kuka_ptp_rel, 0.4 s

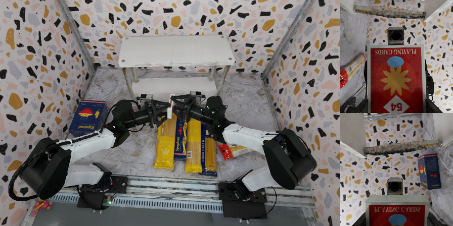R joints 36 85 39 42 -28 94, 300 15 239, 43 90 -6, -12 -1 -99, 59. L joints -31 70 28 38 36 -94, 261 36 243, 40 -92 -4, 12 1 99, 60. Camera -158 9 848, 56 2 -83, 5 -100 1

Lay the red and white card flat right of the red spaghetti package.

R: GRIP(18.6)
L: PTP_REL {A1 0.00, A2 -0.07, A3 0.00, A4 0.00, A5 0.00, A6 0.00}
L: GRIP(94.6)
